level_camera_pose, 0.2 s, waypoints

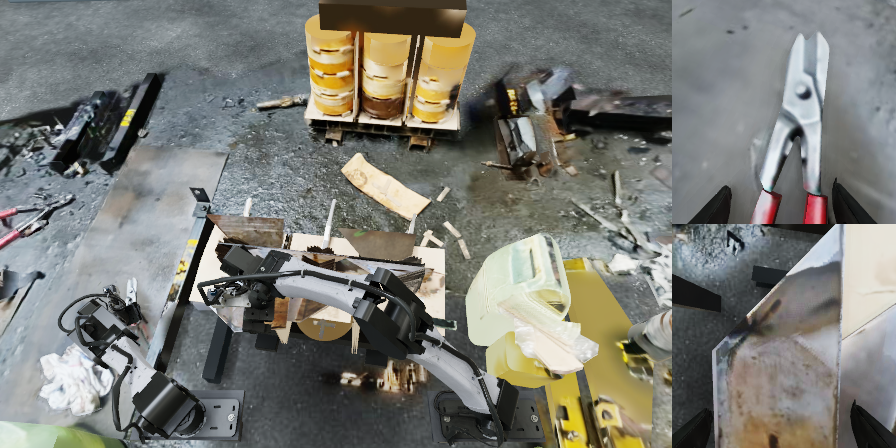R -220 871 332, -37 93 0, -6 -3 100, 91. L -759 1248 481, -25 76 60, 92 0 38, 65. Camera 889, -2 83 56, 100 3 0
R445718333463593500494497600091 L310812370475576560592500538065

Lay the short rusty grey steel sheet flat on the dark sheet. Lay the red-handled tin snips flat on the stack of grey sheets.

R445719332464593499494498600092 L311813370476577559592500539064
